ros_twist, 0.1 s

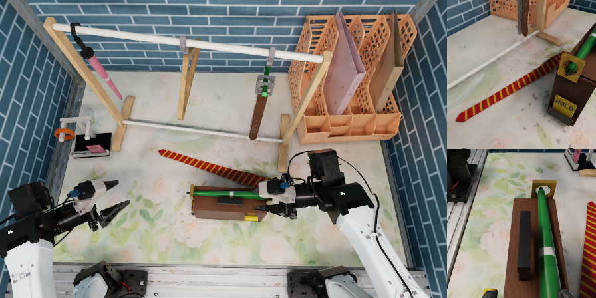R 208 -103 219, -1 90 -43, 100 2 1, 39. L 215 245 230, 54 -77 -34, -82 -58 0, 60. Camera 53 -17 922, 38 0 -92, 1 -100 0

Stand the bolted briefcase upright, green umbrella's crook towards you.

right_twist: {linear: {x: 0.000, y: 0.000, z: 0.000}, angular: {x: -0.01, y: 0.03, z: 0.00}}
right_gripper: {position: 0.040}
left_twist: {linear: {x: 0.000, y: 0.000, z: 0.000}, angular: {x: 0.00, y: 0.00, z: 0.00}}
left_gripper: {position: 0.060}
